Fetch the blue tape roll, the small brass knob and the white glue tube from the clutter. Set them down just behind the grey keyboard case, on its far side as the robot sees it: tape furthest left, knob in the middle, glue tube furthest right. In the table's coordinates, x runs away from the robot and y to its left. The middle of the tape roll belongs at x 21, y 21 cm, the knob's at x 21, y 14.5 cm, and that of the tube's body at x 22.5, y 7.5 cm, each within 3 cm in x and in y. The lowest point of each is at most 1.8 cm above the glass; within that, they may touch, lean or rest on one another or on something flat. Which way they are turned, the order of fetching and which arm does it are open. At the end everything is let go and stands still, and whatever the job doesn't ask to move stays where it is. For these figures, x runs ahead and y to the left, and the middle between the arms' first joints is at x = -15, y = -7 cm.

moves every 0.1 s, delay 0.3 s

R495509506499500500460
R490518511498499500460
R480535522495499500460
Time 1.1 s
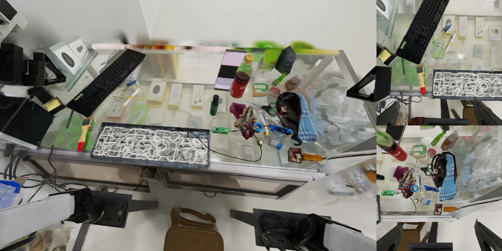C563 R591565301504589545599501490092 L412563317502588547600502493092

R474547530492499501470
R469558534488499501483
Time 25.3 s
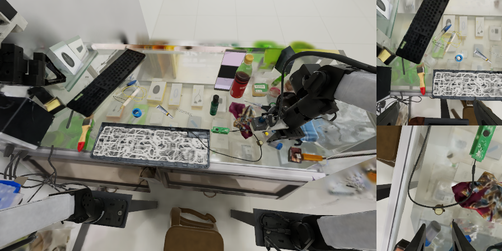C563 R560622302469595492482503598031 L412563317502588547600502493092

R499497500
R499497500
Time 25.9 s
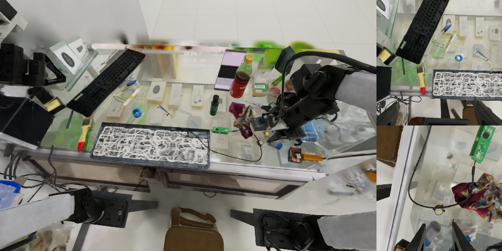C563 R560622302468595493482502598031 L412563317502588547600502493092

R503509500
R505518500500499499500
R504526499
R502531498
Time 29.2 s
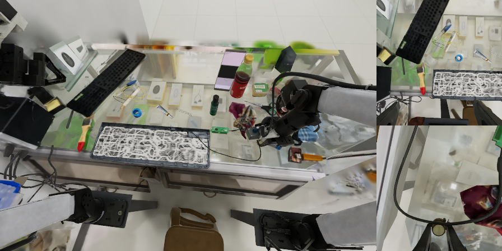C563 R560635302469595493480501598018 L412563317502588547600502493092

R497473508511499504490
R497483505507500504490
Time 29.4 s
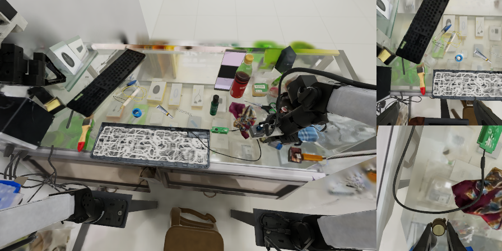C563 R561630304469595501480492598018 L412563317502588547600502493092

R498487504505500503490
R498488504505500503490
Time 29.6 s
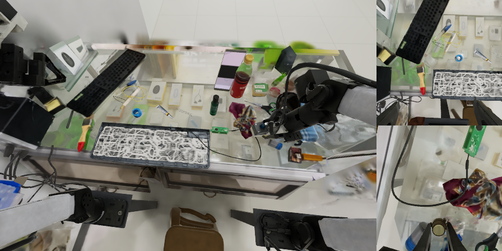C563 R561625305468594508480485597018 L412563317502588547600502493092

R498489503504500502490
R498490503504500502490
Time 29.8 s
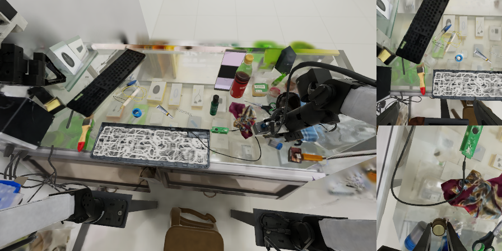C563 R561624305467594509480484597018 L412563317502588547600502493092

R499490503504500502490
R499491502503500502490
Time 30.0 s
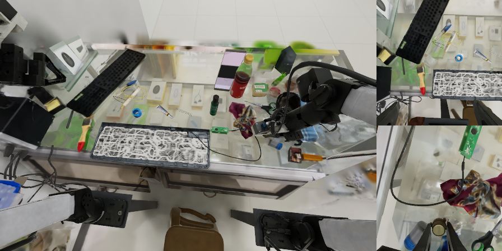C563 R561624305467594509480483597018 L412563317502588547600502493092

R499495502
R499497501
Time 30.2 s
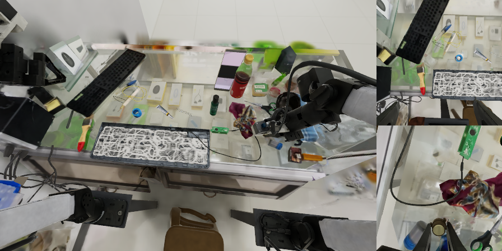C563 R561623306466594510480482596018 L412563317502588547600502493092

hold
hold
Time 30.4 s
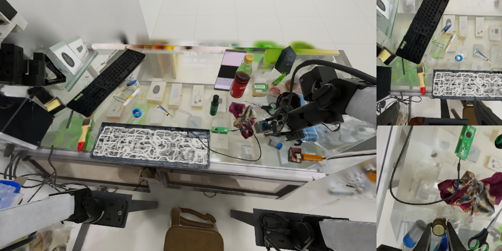C563 R560622306465593512480480596018 L412563317502588547600502493092

hold
R489497504500502500490
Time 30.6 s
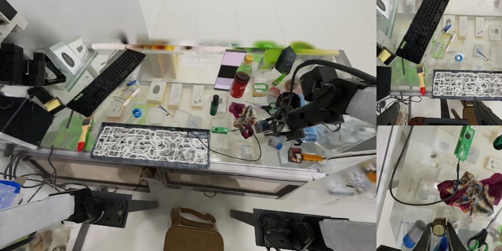C563 R560622306465593512480480596018 L412563317502588547600502493092

R477496507499503500490
R454493513498509502490
R436491519497514502490
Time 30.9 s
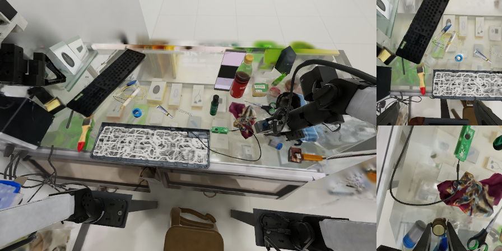C563 R560621306465593512481480596018 L412563317502588547600502493092

R426492521493521504490
R424497521489527504490
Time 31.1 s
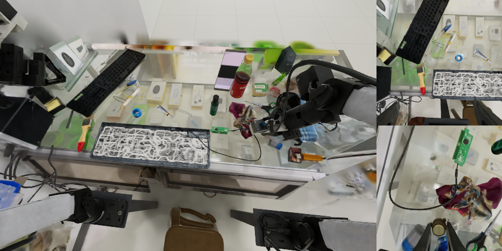C563 R556621307464592513480479596018 L412563317502588547600502493092

R424502521488532505490
R424503522488534506490
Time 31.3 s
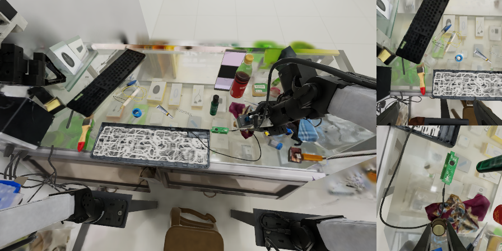C563 R544618310462591515483477596018 L412563317502588547600502493092

R424505522488535506490
R424507523489536507490
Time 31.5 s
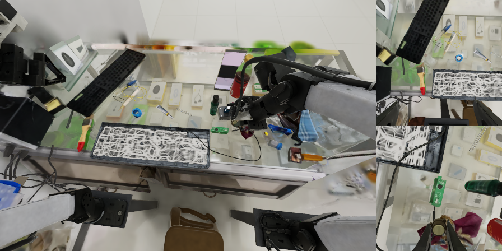C563 R534616313461591515489479597018 L412563317502588547600502493092

R423509523490536507490
R423511523491535507490
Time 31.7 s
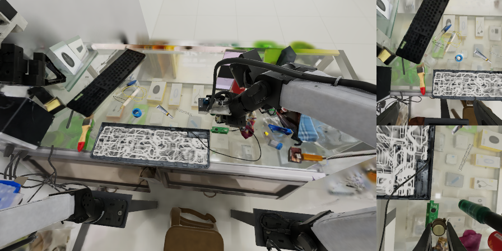C563 R520615316460590517502483598018 L412563317502588547600502493092

R423514524493534507490
R423518525494532507490
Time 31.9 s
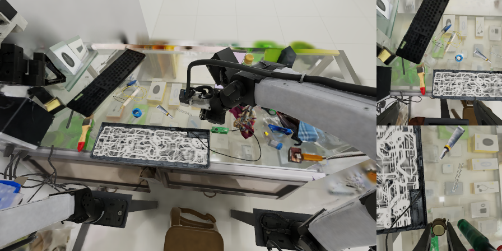C563 R503615321458588520520488597018 L412563317502588547600502493092

R429522523495529506490
R434525522496526505490
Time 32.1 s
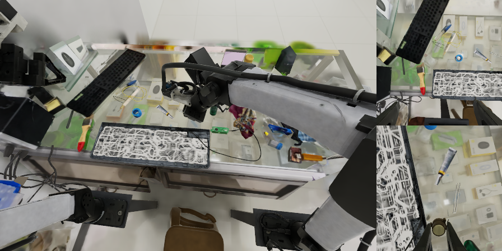C563 R489616325457587523534492594018 L412563317502588547600502493092

R446531518497521503490
R456536515498517501490
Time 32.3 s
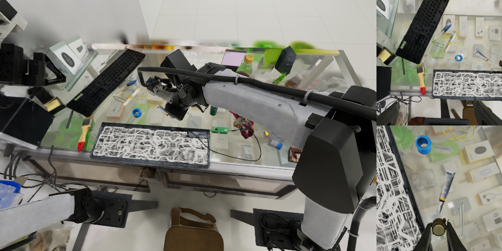C563 R476617328456586527545496589018 L412563317502588547600502493092

R472540510498512499490
R482542507499509498490
